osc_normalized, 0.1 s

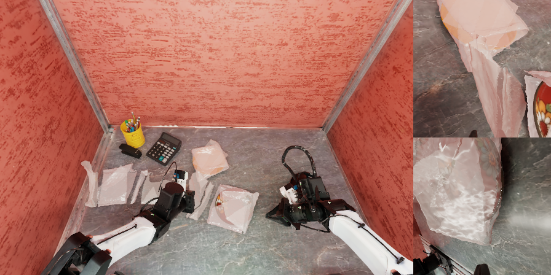R 233 -167 103, 19 67 -72, -24 -68 -69, 0. L 325 113 87, 70 -41 -59, -27 -91 31, 15. Camera -64 66 870, 65 -1 -76, 0 -100 2

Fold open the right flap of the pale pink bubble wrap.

[-0.004, 0.098, -0.007, -0.009, 0.000, 0.005, 1.00, 0.004, 0.076, -0.010, -0.056, 0.021, -0.010, 1.00]
